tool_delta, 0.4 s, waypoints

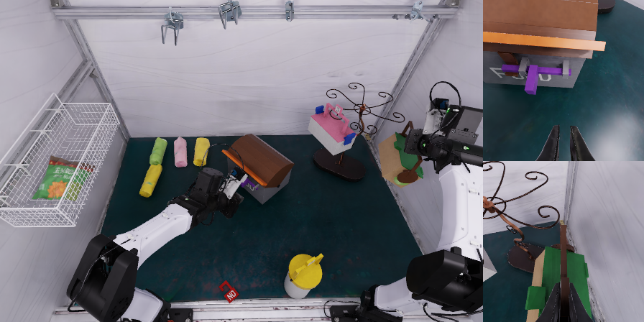R 509 524 536, 24 57 79, 96 -4 -26, 9. L -8 730 465, 59 63 51, 69 -7 -72, 12. Camera 875, 0 76 65, 100 0 0

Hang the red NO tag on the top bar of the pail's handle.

R520502540500501500491 L441535486493463490526
